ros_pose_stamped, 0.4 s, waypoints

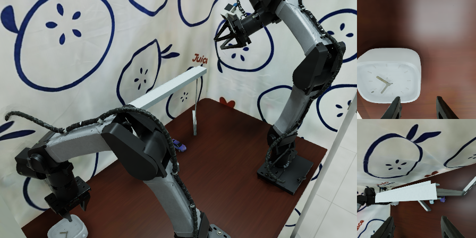R 296 -232 394, 65 51 -56, -3 -73 -69, 55. L 322 387 75, -3 -1 -100, 0 -100 1, 42. Camera -190 532 743, 53 -60 -60, -75 -66 0
right_pose: {position: {x: 0.2955, y: -0.2321, z: 0.3941}, orientation: {x: -0.873, y: 0.139, z: -0.317, w: 0.343}}
right_gripper: {position: 0.0547}
left_pose: {position: {x: 0.3224, y: 0.3870, z: 0.0747}, orientation: {x: 1.000, y: -0.001, z: -0.016, w: 0.005}}
left_gripper: {position: 0.0419}

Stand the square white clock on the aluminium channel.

right_pose: {position: {x: 0.2956, y: -0.2322, z: 0.3939}, orientation: {x: -0.873, y: 0.140, z: -0.316, w: 0.343}}
right_gripper: {position: 0.0559}
left_pose: {position: {x: 0.3219, y: 0.3863, z: 0.0393}, orientation: {x: 1.000, y: -0.005, z: -0.016, w: 0.001}}
left_gripper: {position: 0.0425}
